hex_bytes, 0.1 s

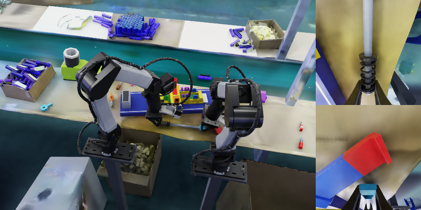R 194 952 729, -26 96 4, -14 1 -99, 26. L -1 951 757, 13 99 -4, -14 -2 -99, 23. Camera 970, 0 74 67, 100 0 0

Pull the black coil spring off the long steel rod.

800800800800800800FFF7DF8047FC800800800FFF
